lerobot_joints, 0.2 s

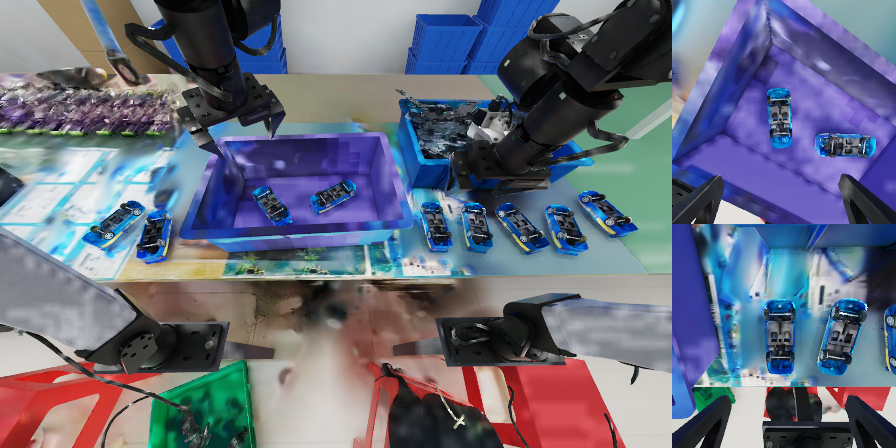R joints 11 74 66 -71 3 12, 240 -269 170, 19 -1 -98, -1 -100 0, 92. L joints -33 100 104 -86 -13 -67, 308 156 229, 24 12 -96, 57 -82 4, 92. Camera -23 -1 458, 55 -1 -84, -2 -100 1
{"right_j1.pos": 11.1, "right_j2.pos": 73.5, "right_j3.pos": 65.8, "right_j4.pos": -70.8, "right_j5.pos": 3.2, "right_j6.pos": 11.6, "right_grip.pos": 100, "left_j1.pos": -33.4, "left_j2.pos": 99.8, "left_j3.pos": 104.0, "left_j4.pos": -85.6, "left_j5.pos": -12.7, "left_j6.pos": -67.2, "left_grip.pos": 100}

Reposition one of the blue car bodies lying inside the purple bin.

{"right_j1.pos": 12.8, "right_j2.pos": 72.3, "right_j3.pos": 55.9, "right_j4.pos": -59.0, "right_j5.pos": 4.5, "right_j6.pos": 14.1, "right_grip.pos": 100, "left_j1.pos": -34.0, "left_j2.pos": 101.2, "left_j3.pos": 94.4, "left_j4.pos": -78.5, "left_j5.pos": -13.2, "left_j6.pos": -70.5, "left_grip.pos": 100}
